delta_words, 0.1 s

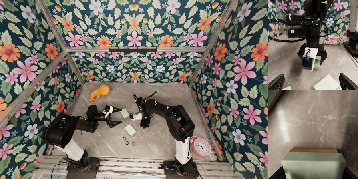R 56 825 390, -6 100 0, 9 1 100, 82. L -119 697 378, 100 5 8, 8 -2 -100, 92. Camera 853, -2 74 67, 100 3 0

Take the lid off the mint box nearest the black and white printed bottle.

R right 1 up 23 close 3 L tipaway 0 open 1
